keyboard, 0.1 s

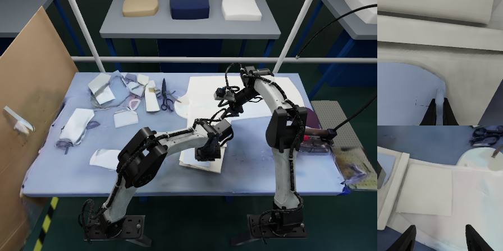R 160 716 570, -67 74 -6, -8 1 100, 61. L 94 795 370, 11 99 9, 99 -11 -1, 8. Camera 825, 1 83 56, 100 -1 0

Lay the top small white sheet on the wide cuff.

L> d2 i1 x8
